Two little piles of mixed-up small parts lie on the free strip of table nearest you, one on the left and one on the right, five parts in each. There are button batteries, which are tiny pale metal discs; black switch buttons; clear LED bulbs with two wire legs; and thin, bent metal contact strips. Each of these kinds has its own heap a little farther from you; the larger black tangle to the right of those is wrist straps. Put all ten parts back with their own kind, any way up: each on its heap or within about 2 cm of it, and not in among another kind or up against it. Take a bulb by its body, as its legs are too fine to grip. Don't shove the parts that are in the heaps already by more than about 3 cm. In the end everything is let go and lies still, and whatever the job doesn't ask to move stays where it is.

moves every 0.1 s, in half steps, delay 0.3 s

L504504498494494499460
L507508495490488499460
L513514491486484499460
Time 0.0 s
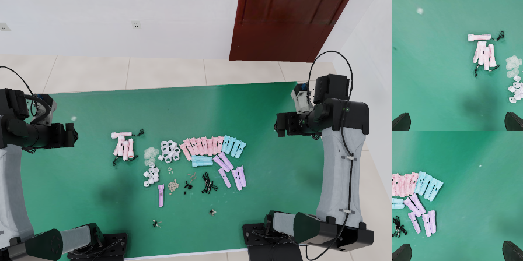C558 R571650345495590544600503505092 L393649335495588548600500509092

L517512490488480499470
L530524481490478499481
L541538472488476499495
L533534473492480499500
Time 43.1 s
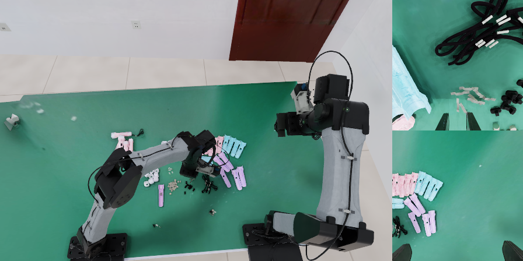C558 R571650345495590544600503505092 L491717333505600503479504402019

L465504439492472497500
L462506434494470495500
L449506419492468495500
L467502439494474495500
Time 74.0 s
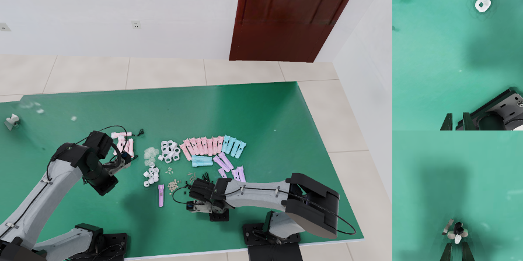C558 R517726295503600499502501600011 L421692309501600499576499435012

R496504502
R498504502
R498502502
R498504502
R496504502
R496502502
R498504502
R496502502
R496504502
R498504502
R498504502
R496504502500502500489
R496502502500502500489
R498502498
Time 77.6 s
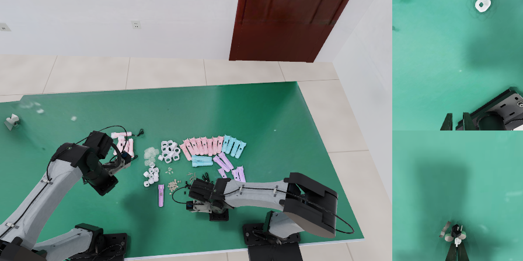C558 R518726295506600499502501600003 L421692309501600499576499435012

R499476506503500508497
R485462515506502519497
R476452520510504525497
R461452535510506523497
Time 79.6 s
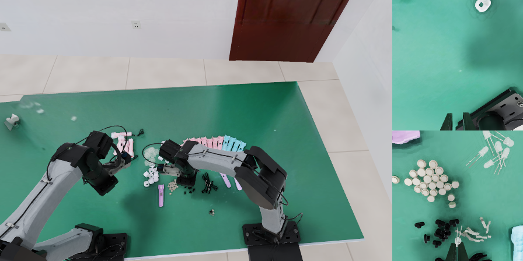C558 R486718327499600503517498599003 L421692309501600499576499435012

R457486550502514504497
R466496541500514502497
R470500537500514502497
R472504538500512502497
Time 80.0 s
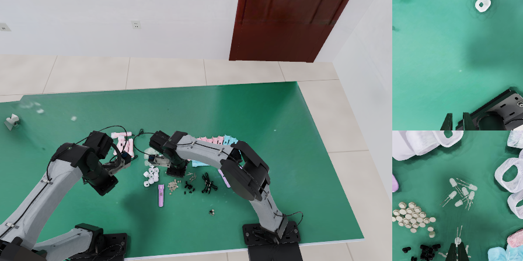C558 R477719334498600503520498598003 L421692309501600499576499435012

R483498529500512502497
R490498521500510500497
R494498518498510500497
R495504516498510500497
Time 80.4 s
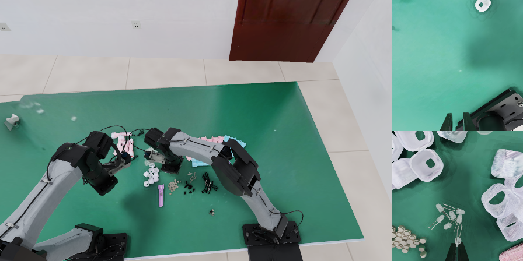C558 R474722338500600502522498597003 L421692309501600499576499435012

R497506516498510500497
R497498516500510502497
R497496514500508502497
R497496514500508502497
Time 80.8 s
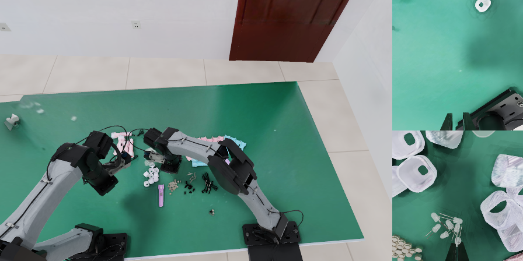C558 R473724338502600500524499597003 L421692309501600499576499435012

R497500512500508500497
R497498514500508502497
R495492514500508502497
R497492514500508502497
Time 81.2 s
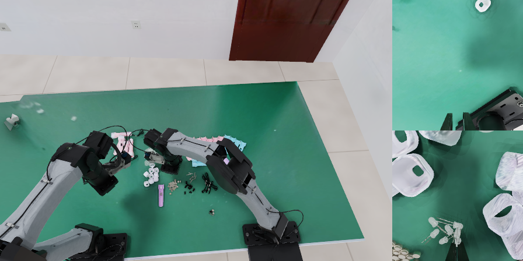C558 R474726338503600499524500597003 L421692309501600499576499435012

R497492514500508502497
R497492514502508502497
R497492514502508502497
R497492512500506502497
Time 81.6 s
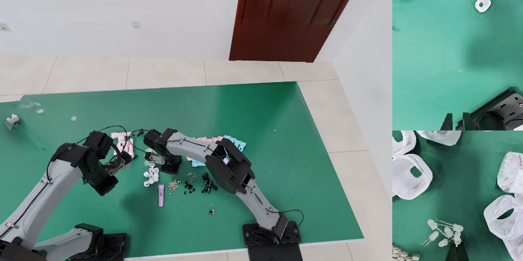C558 R474726338504600499524500597003 L421692309501600499576499435012

R497492508
R498494504
hold
hold
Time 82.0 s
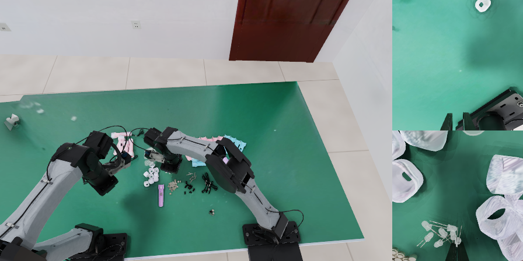C558 R473725340503600500527500596003 L421692309501600499576499435012

hold
R498500498500500502514
R498500498500500502512
R500500498500500500508
R500500496
hold
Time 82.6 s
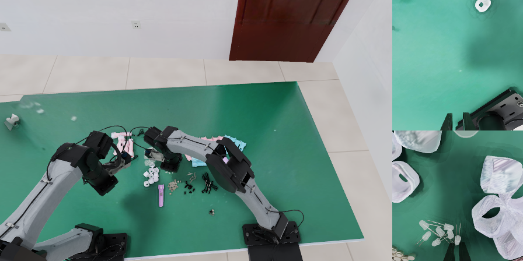C558 R473725340503600500528500596015 L421692309501600499576499435012

hold
R498490500502500502500
R498482502502500504500
R503462494505496509500
R505444488509494513500
R523440466509490513500
R537442449509486513500
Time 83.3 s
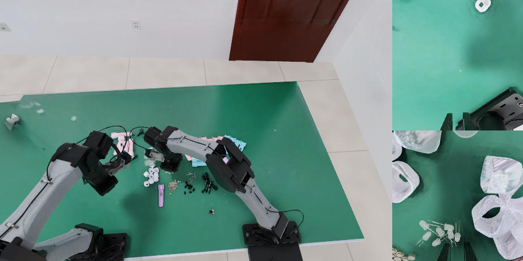C558 R474725340503600499528500596015 L421692309501600499576499435012

R546456438507482511500
R549472428505480507500
R551482426504478504500
R553486427504478502500
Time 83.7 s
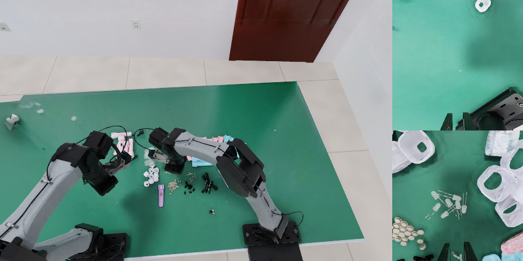C558 R479719334497600503526498597015 L421692309501600499576499435012

R553486429504478504500
R553486429504480504500
R550488434504480504500
R548490432502480504500
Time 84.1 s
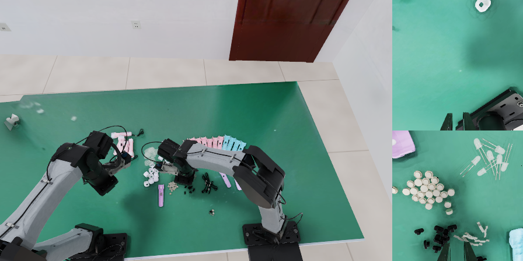C558 R488718323497600503518497598015 L421692309501600499576499435012

R553492431502480504500
R541494444502484504500
R539494445504484504500
R539496447504484504500
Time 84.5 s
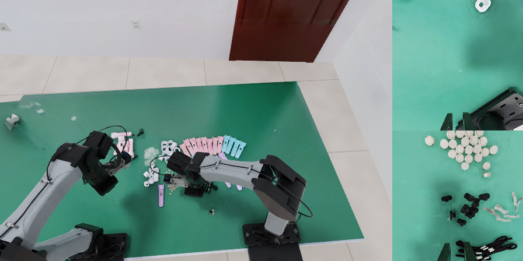C558 R497718312496600503511497599015 L421692309501600499576499435012

R534496455502486502500
R529498465502488502500
R529502467502490502500
R531504465502490502500
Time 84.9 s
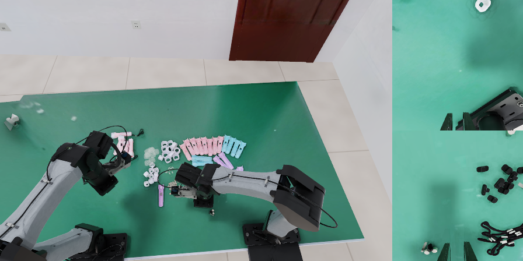C558 R503717304495600503504497600015 L421692309501600499576499435012

R520500476502492502500
R516502481502494502500
R516506481500494500500
R518508480500494500500
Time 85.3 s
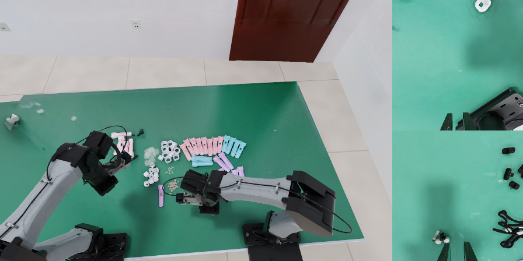C558 R507718299495600503501497600015 L421692309501600499576499435012

R516506481
R511504485
R509508489500496500500
R507512491500496498500
